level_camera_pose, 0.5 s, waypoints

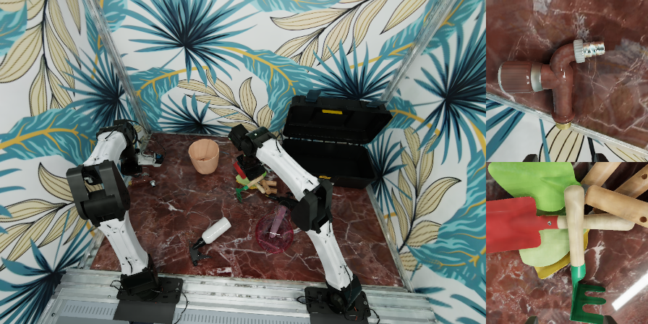R 49 668 491, 2 97 24, 55 19 -82, 42. L -418 704 517, -16 98 14, 26 17 -95, 38. Camera 817, 2 77 63, 100 -3 0
R512667373502597524555519418042 L395676379484598514526517405038

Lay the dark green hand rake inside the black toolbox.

L389681381481598512523516404038
